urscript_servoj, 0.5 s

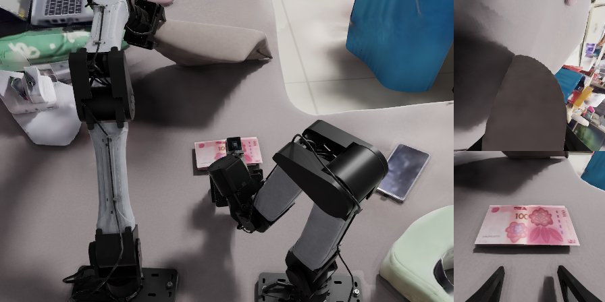R joints 47 85 12 32 31 22, 265 -24 24, 82 13 -56, 16 -99 1, 70. L joints 7 135 136 -54 25 -69, 592 179 184, 59 -35 -73, 69 -26 67, 61. Camera -373 -36 871, 65 3 -76, 4 -100 0
servoj([0.8182, 1.4855, 0.2181, 0.5621, 0.5324, 0.3890]) # right
rq_move(67) # right
servoj([0.1176, 2.3586, 2.3683, -0.9420, 0.4293, -1.1956]) # left
rq_move(91) # left

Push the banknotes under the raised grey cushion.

rq_move(65) # right
servoj([0.1145, 2.3597, 2.3545, -0.9308, 0.4137, -1.1964]) # left
rq_move(159) # left
